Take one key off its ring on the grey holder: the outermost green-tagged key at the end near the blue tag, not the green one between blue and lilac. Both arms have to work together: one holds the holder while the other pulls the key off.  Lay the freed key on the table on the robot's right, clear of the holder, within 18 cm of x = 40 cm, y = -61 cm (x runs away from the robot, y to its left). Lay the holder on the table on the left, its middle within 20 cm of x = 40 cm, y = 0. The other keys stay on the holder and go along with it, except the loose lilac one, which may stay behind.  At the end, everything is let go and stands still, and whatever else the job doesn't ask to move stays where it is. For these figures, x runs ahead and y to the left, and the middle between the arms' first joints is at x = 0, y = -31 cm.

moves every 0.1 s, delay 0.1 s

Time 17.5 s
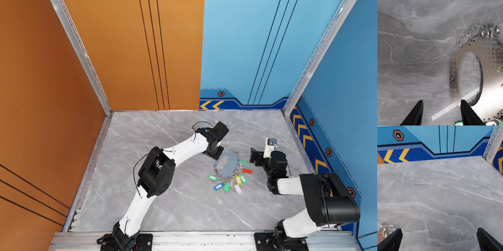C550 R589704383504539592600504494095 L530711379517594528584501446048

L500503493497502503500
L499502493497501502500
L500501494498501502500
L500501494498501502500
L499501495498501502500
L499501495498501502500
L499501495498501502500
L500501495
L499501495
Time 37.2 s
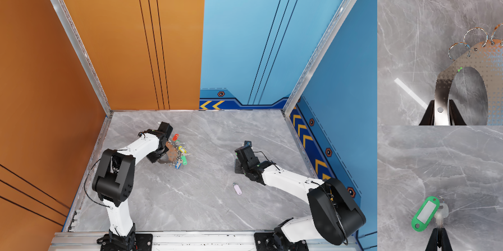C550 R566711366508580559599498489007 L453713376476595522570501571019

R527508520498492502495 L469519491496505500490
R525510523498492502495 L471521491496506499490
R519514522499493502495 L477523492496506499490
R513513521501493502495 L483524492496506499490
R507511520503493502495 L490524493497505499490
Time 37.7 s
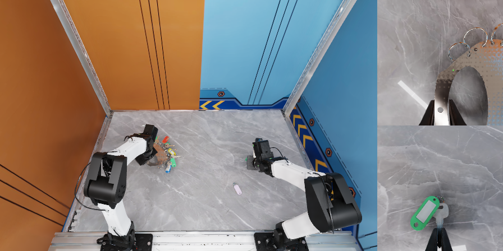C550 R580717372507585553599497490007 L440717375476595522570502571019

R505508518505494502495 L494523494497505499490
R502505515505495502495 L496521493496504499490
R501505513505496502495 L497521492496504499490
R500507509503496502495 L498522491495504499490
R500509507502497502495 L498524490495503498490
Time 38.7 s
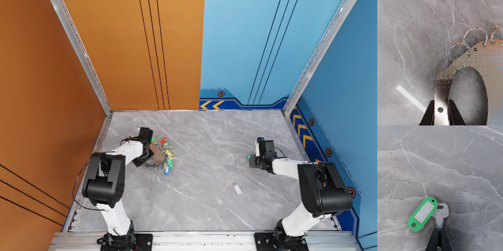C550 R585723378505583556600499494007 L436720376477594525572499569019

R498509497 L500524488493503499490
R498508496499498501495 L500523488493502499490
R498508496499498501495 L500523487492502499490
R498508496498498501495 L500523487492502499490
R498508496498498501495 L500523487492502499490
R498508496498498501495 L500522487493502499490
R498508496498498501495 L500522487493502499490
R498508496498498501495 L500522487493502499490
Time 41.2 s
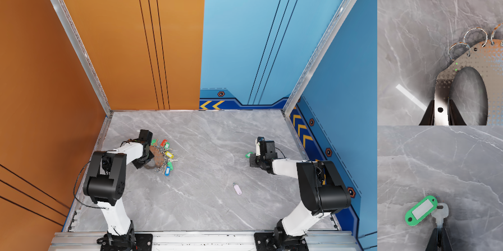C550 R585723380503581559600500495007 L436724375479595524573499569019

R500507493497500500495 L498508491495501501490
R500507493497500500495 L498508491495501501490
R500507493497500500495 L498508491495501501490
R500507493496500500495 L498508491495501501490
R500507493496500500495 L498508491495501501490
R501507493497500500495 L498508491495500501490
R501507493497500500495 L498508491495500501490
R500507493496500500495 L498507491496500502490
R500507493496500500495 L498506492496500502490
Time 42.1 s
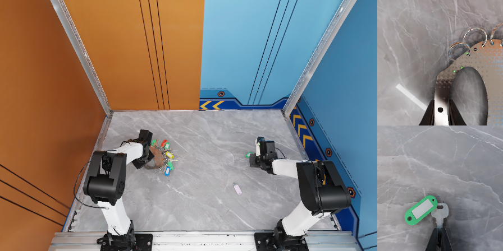C550 R585723380503581559600500495007 L436725375480595524573499568019

R500507493496500500495 L498506492496500502490
R501507493496500500495 L497506491496500502490
R500507493496500500495 L497506491496500502490
R500507493496500500495 L498506491496500502490
R500507493496500500495 L498506491496500502490
R501507493496500500527 L498506491496500502524
R501507493496500500527 L497506491496500502524
R500504495498500500520 L497505492496500501520
R498502497 L497502495
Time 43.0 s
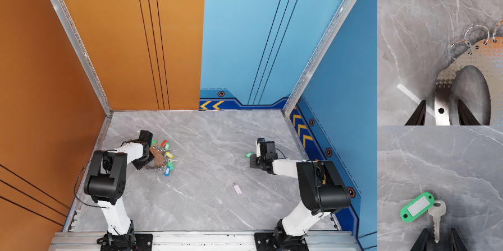C550 R586724379503582557600500495031 L436726375479595523574500568041

R499502497 L498502495
R499502497 L498502495
R499485492 L500484493
R498468487 L502466491
R498453481 L504450488
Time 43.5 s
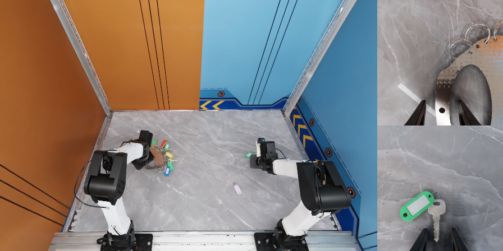C550 R586724377503584555600500495032 L436726373479596520574502567041

R497439484503500500500 L507433493
R496434487506500500500 L509425495505498500500
R497433488506500500500 L511426492504498500500
R498449495506501500500 L506448491502497501500
R500465501506501500500 L502468492502497501500
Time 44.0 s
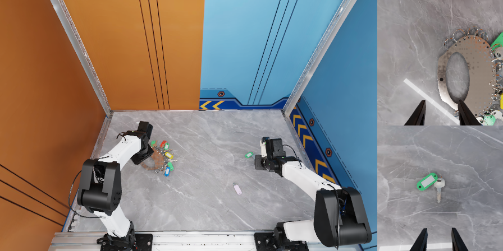C550 R585708367502585552600500496032 L439706370479596519575503566041

R500479506506501500500 L499482494502497501500
R500481510507501500500 L499484497503497501500
R499478514509501500500 L500484501505497500500
R499477515510501500500 L500483503505497500500
R499477516510501500500 L500483504506497500500
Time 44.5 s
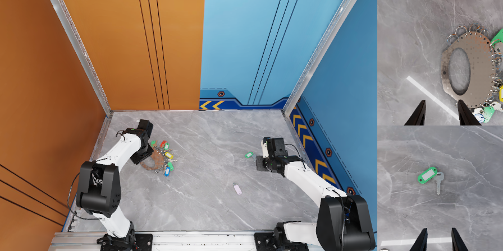C550 R585707364502587549600499497032 L439704368479596516575505566041

R499476517510501500500 L500483504506497500500
R499476517510501500500 L500483504506497500500
R499476517511501500500 L500483504506497500500
R499476518511501500500 L500483505506497500500
R499476518511501500500 L501483505506497500500
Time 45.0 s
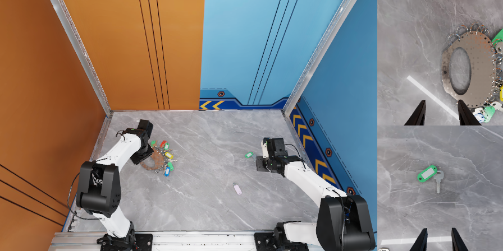C550 R585707363502588548600499497032 L439704368479596516574506567041

R499476518511501500500 L501483505506497500500
R500500500500500500500 L500500500500500500500
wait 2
R500497503 L501497500
R500496504 L501495501
R500496504 L500495501
R500496504 L500495501
R500496504 L501495501
R500496504 L501495501
R500496504 L501495501
R500496504 L500495501
R500496504 L500495501
R499496504 L500495501
R499497504 L501495501
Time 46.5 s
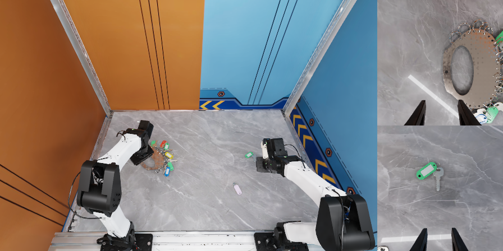C550 R585708363502589546600499497032 L439705367478597514575507566041

R500497503 L501495501
R500497502 L500495501
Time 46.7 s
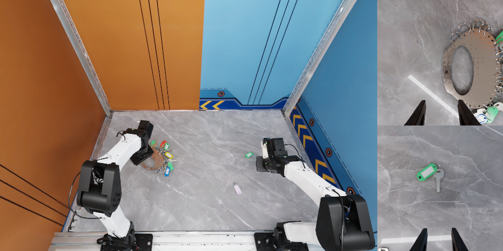C550 R585707363502588547600499497032 L439705367478597514575507566041

done
